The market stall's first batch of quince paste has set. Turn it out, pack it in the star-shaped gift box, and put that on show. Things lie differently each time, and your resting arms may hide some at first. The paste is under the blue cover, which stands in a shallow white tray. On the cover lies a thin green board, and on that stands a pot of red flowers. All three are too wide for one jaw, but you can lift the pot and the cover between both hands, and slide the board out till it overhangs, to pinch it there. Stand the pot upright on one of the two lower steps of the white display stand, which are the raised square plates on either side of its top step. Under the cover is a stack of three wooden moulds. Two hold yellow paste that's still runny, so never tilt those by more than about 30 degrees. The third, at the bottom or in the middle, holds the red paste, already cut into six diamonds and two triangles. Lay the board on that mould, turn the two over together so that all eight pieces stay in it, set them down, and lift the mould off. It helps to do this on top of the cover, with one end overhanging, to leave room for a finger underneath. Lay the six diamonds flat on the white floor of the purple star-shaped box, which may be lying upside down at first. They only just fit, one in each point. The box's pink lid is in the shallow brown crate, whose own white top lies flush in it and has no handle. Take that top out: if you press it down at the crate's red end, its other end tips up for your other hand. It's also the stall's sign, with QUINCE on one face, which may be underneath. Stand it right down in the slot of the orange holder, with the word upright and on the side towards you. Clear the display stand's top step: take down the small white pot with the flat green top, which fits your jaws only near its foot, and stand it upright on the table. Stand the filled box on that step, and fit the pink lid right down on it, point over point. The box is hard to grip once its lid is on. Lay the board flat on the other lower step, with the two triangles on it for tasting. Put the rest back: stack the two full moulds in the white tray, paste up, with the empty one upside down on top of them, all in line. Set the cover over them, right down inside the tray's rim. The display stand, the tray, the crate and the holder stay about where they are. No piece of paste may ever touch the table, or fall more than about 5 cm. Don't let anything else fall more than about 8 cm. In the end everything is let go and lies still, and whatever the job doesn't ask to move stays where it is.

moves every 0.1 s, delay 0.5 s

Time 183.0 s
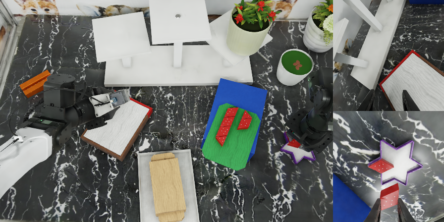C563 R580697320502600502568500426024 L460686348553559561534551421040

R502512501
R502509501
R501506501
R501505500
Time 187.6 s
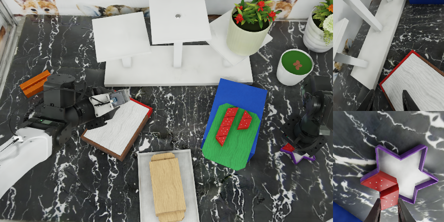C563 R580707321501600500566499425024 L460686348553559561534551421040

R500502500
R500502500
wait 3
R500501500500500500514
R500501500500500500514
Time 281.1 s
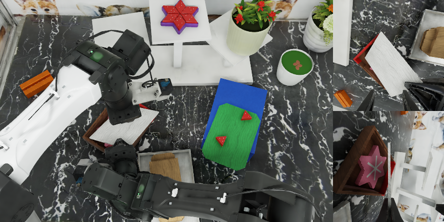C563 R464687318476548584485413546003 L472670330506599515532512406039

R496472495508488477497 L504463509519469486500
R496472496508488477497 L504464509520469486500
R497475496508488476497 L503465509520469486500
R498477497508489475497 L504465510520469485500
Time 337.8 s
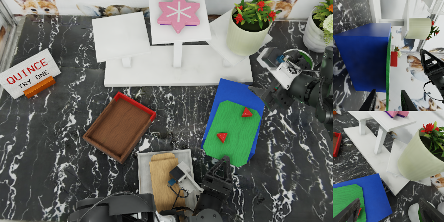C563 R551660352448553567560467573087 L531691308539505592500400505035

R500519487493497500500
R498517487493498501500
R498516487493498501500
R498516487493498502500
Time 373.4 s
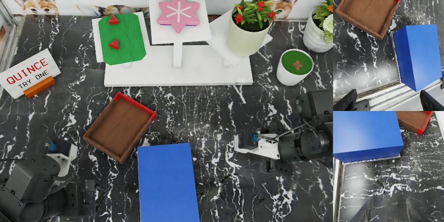C563 R540676306437577513510491599050 L452675285542583537591459489090

R507484548510517520500
R509482548511516520500
R511482548512516519500
R513482548512517519500
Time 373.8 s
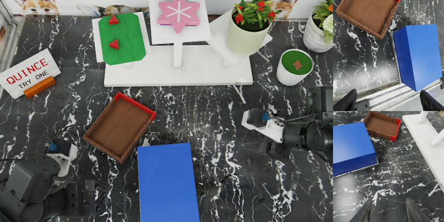C563 R542674319431566532531487594050 L452675285542583537591459489090

R515481548513517519500
R517480547513517519500
R519478546514517519500
R520477544515517518500
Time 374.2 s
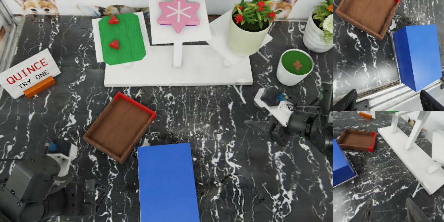C563 R546672332430552550552488585050 L452675285542583537590459489090

R522477542516518517500
R517477538515516515500
R512478535514514513500
R507479523512509508500
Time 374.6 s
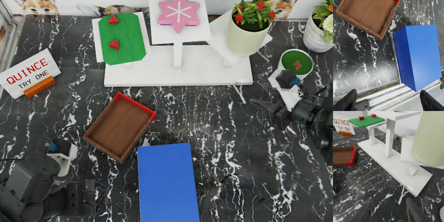C563 R552671346434537566569493573050 L452675286542583537590459489090

R501480520511506505500
R497481519511504503500
R494483519510503502500
R493487517508503501500
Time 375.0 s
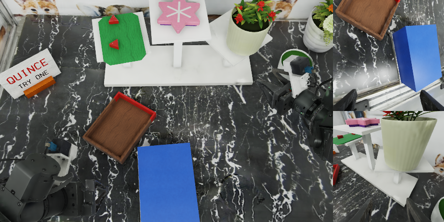C563 R558670358441522578580501560050 L452675286542583537590459489090

R494487513508502500500
R494486512508502500500
R495488511507501500500
R494489511506501500500
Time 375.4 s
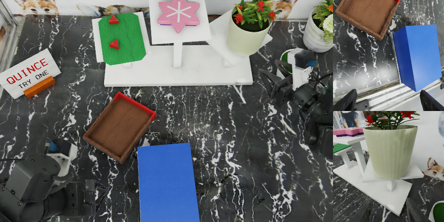C563 R558669365445515582583503555050 L452675286542583537590459489090

R494490511506501500500
R495490508506501500500
R497491505506501500500
R499490503506501500500
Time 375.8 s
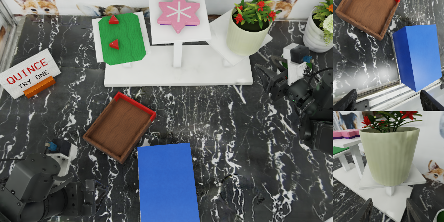C563 R557669368446514583584503554050 L452675286542583537590459489090

R499489503506501500500
R499489503506501500500
R499489503506501500500
R499490502506501499500
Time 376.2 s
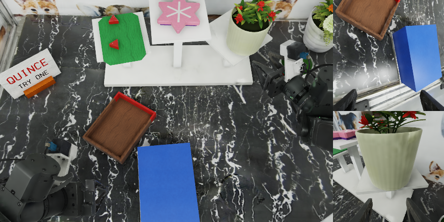C563 R556669370446514583584503554050 L452675286542583537590459489090

R499493502504500499500
R499496501
hold
hold
hold
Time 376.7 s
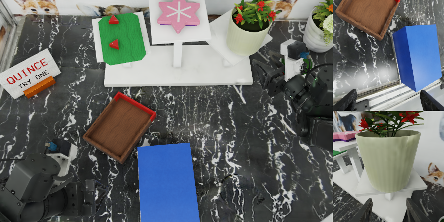C563 R556668370446511584584501554050 L452675286542583537590459489090

hold
R498501502
R497501505
R495501507
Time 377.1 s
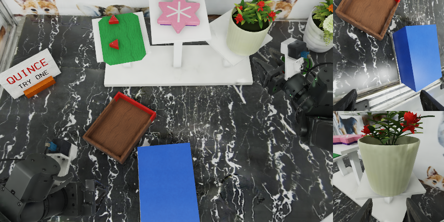C563 R555666371446510584584500554050 L452675286542583537590459489090

R497502505
R497502505
R497503505
R496502507
R497503505
R497504505
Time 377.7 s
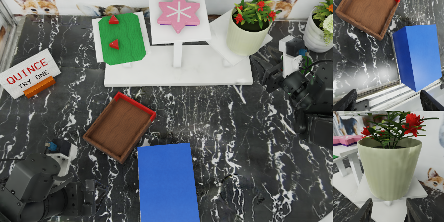C563 R554666372446509584584499554050 L452675286542583537590459489090

R497505506
R497505505
R497504505
R497505505
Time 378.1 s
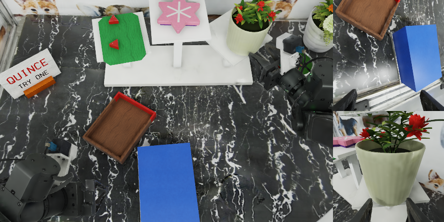C563 R553665374446509584584499554050 L452675286542583537590459489090

R497505506
R496505507
R495505507
R495505507
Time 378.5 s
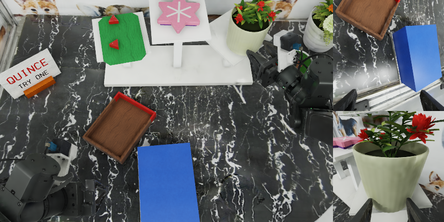C563 R552665376446508584584498554050 L452675286542583537590459489090

R495506507
R496506507497501501500
R498506504497501501500
R499506502497501501500
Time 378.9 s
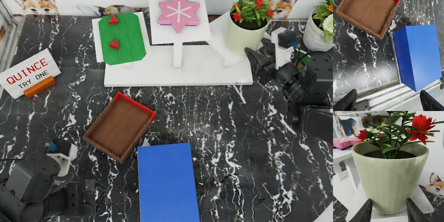C563 R551665378446508584584498554050 L452675286542583537590459489090

R500505500
R501505500
R501505500
R501505500
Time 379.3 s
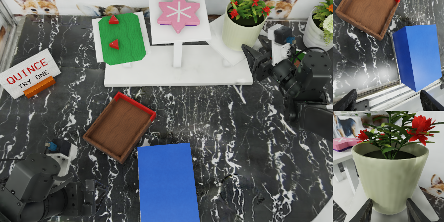C563 R549665381446508584584498554050 L452675286542583537590459489090

R501505500
R501505500
R500504500
R500502500
hold
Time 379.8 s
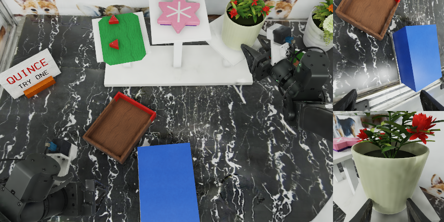C563 R549665381446508584584498554050 L452675286542583537590459489090

hold
hold
hold
R505497494
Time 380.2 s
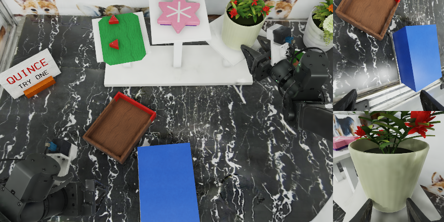C563 R549666381447510584585500553050 L452675286542583537590459489090

R510495489
R513493483
R515490478
R516483473502499499540
R515479470503498499540
R517481465503498499522
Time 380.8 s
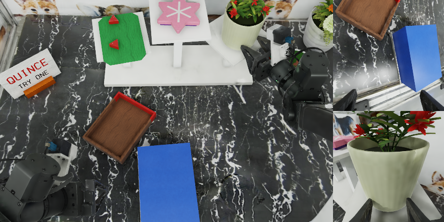C563 R549667381447510584585500553050 L452675286542583537590459489090

R516485465502498499500
R515488467502497499500
R508492476502497499500
R506494479501497498500
